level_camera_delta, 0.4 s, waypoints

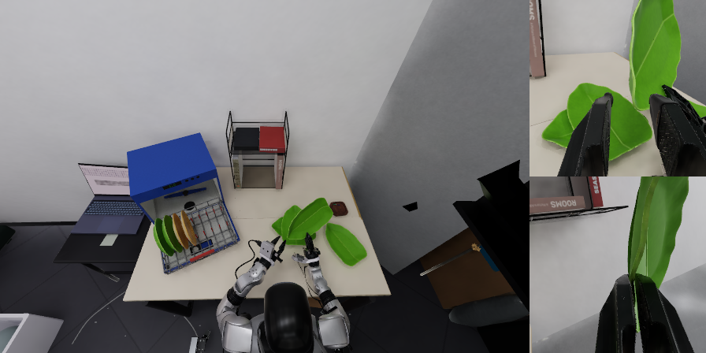R 205 891 415, -21 -53 82, 12 -85 -51, 4. L 80 842 371, 60 1 80, 79 -19 -58, 27. Camera 1051, 1 76 65, 100 -1 0

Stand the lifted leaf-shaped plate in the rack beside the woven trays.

R491495499502498500496 L508499494499504498501
